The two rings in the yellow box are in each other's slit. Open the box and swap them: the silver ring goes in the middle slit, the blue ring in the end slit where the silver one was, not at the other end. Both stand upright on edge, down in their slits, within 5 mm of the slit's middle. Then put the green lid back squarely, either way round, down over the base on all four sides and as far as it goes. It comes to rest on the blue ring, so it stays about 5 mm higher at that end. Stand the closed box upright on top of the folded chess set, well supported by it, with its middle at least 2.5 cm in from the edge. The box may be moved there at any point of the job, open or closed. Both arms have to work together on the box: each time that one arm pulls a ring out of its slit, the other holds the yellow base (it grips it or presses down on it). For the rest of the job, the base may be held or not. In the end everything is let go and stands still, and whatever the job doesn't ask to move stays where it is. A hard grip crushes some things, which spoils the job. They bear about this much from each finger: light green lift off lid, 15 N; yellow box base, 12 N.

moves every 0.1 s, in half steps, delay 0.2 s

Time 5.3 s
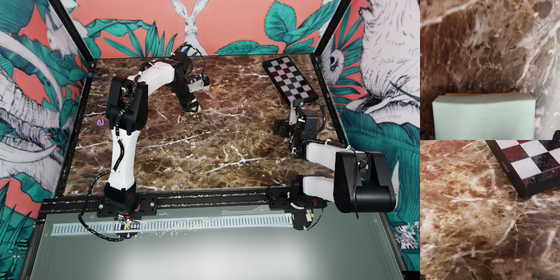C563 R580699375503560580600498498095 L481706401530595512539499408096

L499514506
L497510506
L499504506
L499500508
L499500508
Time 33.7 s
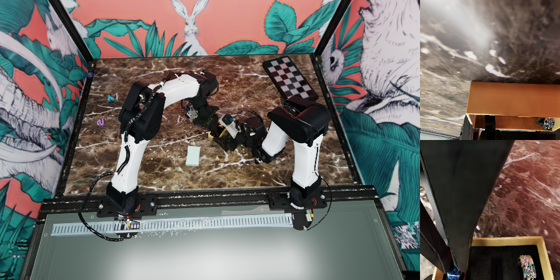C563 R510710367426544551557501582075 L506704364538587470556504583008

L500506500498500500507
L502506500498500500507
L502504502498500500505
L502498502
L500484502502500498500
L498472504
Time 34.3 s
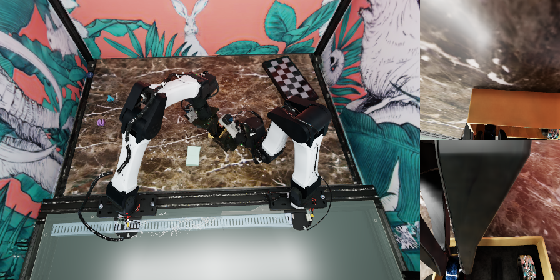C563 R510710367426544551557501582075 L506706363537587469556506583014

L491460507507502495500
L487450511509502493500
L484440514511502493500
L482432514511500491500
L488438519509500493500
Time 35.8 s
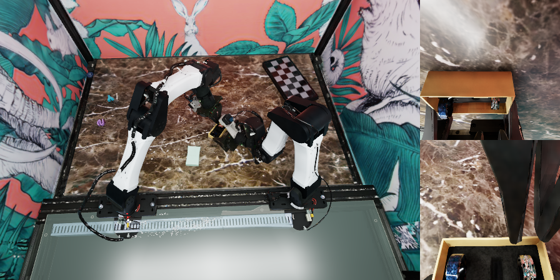C563 R510710367426544551557501582075 L510700374540588473556500583014

L510506497498500500500
L512510497
L515512496
L512510499500500500500
L508510501500500500500
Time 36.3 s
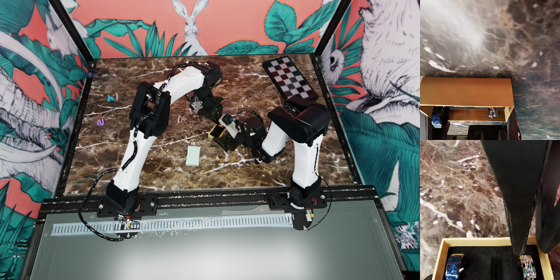C563 R510710367426544551557501582075 L511703373539588472556502583014

L504510500
L504506502
L504500502
hold
hold
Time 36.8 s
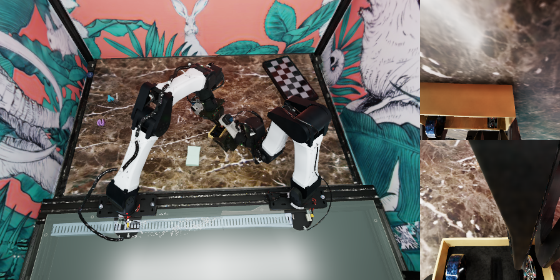C563 R510710367426544551557501582075 L512705373539588471556503583014

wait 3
L502504502
L500510500498500500500
L500510500
L500514500
L502514502498500502500
L502512502
L502508502
hold
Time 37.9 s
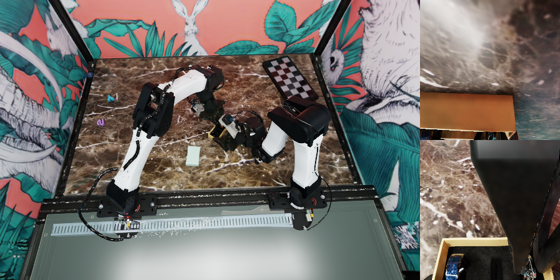C563 R510710367426544551557501582075 L512707373538587470556504583014

L500496502
L500496502
L500496502
L500496502
L500496502
L500496502
L500496502
L500496502
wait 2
L500498502500500500492
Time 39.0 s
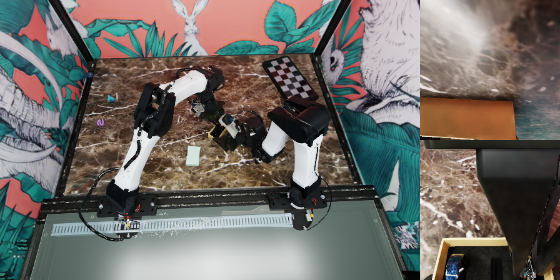C563 R510710367426544551557501582075 L512708373538587470556505583014

L500498502500500500492
hold
L498500500
L498490498500502500500
L498480496502502498500
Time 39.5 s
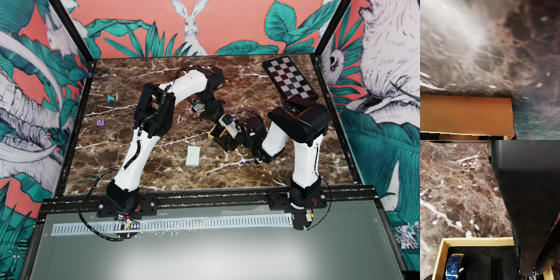C563 R510710367426544551557500582075 L512707373538587470556504583007

L492468501504502496500
L485456504507502495500
L482450502504502496500
L478444498
L473450487496500504500
L472458477487500509500
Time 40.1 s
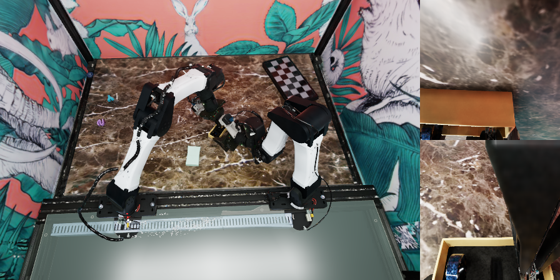C563 R510710367426544551557500582075 L512706373538587470556504582007

L479470471481500512500
L483484470476500515500
L491508473478500514500
L493528473481500512500
L493526477485500510500
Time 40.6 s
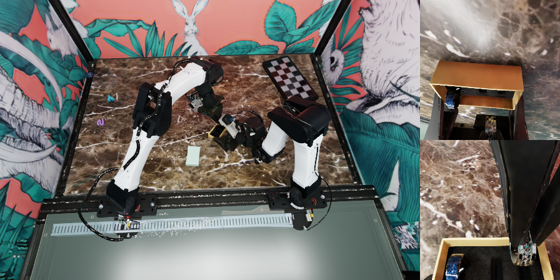C563 R510710367426544551557500582075 L510699372535587466556510582007

L500518482489500507500
L506516483491500505500
L506514485494500503500
L502514484494500503500
L499516488494500503500
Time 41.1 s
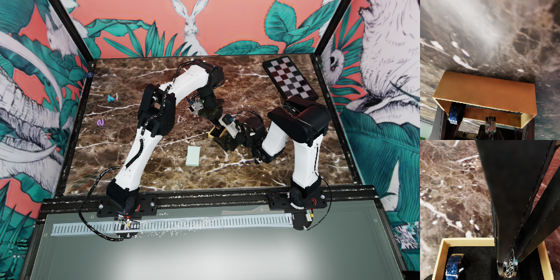C563 R510710367426544551557500582075 L510703370532586461555517582007

L499516490494500503500
L497516490494500503500
L499514490494500503500
L499508490
L499506490
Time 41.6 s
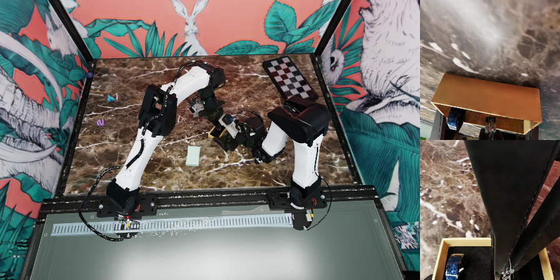C563 R510710367426544551557500582075 L510704370531586460555518581007

L499506492
L499506492
L499504492
L499500494
L498498496
hold
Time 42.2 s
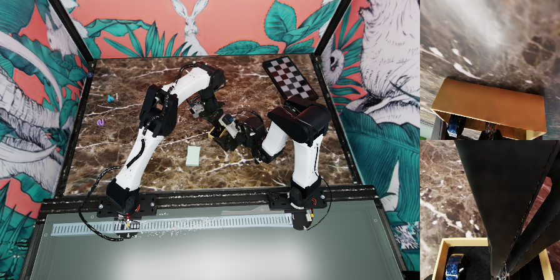C563 R510710367426544551557500582075 L510706369530586459555520581007

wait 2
L500500500
L502504500
L502506500
L500508500
L500512500
L500514500
L502516500
L502516502
L502516502500500500500
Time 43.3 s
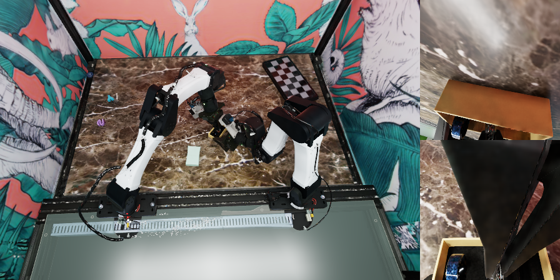C563 R510710367426544551557500582075 L510706368530586458555521581007

L502518502
L502520502
L500500500
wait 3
L505502507504500498500
L509502513507500495500
L512504517509500493500
L516504522511500493500
L514504520511500493500
L512504519511500493500
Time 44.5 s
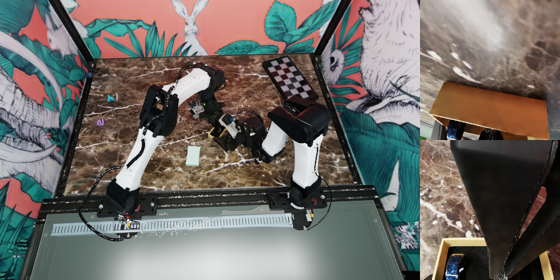C563 R510710367426544551557500582075 L510707369530586459555520581007

L512512519509500495500
L512522519509500495500
L514526522515500490500
L515532524524500485500
L514524520530500481500
L512514519534502480500
L508514515528502485500
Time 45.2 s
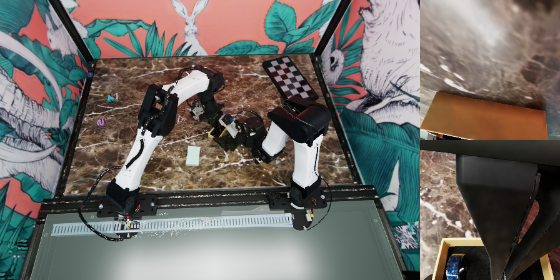C563 R510710367426544551557500582075 L510709369534586461555516582007

L505512511521502490500
L501510506515502494500
L498508500513502495500
L496506496510502497500
L496506496508502499500
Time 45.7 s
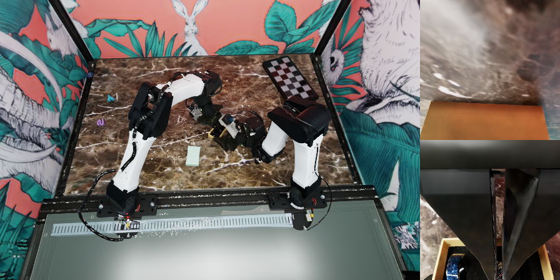C563 R510710367426544551557500582075 L510709369540587470556503583007

L496506498506502501500
L496506498
L496506496
L496506496
L496506496
L496506498
